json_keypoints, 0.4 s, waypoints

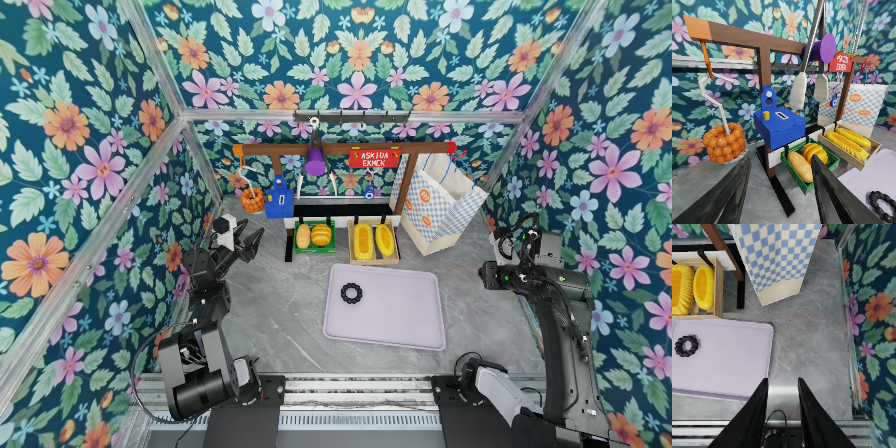R 232 -334 256, 56 1 -83, 0 -100 -1, 33. L 361 305 278, 85 -52 7, -52 -85 0, 59. Camera -127 72 901, 63 -1 -78, 0 -100 1
{"right": {"points": [164.2, -334.6, 355.3, 231.7, -307.4, 256.3, 231.9, -360.3, 256.0]}, "left": {"points": [258.6, 367.4, 269.3, 340.1, 271.2, 278.2, 381.5, 339.0, 277.9]}}

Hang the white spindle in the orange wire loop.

{"right": {"points": [163.5, -333.5, 354.7, 231.3, -306.9, 255.8, 231.5, -359.4, 255.8]}, "left": {"points": [200.4, 331.8, 266.5, 286.8, 241.6, 285.8, 323.8, 312.0, 285.7]}}
